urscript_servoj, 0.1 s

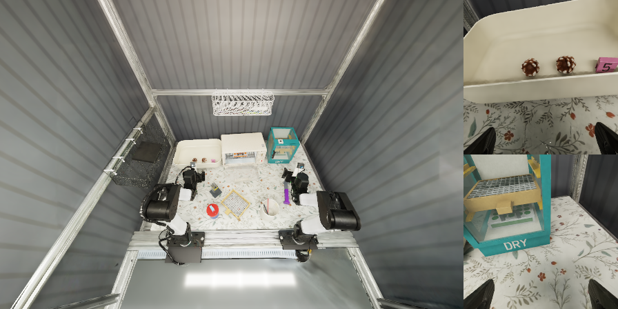R joints -5 85 17 51 7 5, 370 -356 110, 93 -21 -31, -23 -97 -5, 93. L joints -4 94 25 44 -10 2, 399 306 74, 90 11 -43, 6 -99 -11, 93. Camera -115 49 882, 63 0 -77, -1 -100 -1
servoj([-0.0879, 1.4862, 0.2924, 0.8849, 0.1295, 0.0939]) # right
rq_move(0) # right
servoj([-0.0618, 1.6433, 0.4295, 0.7712, -0.1680, 0.0424]) # left
rq_move(0) # left

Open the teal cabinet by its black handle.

servoj([-0.0673, 1.4346, 0.3239, 0.8095, 0.1137, 0.0821]) # right
rq_move(108) # right
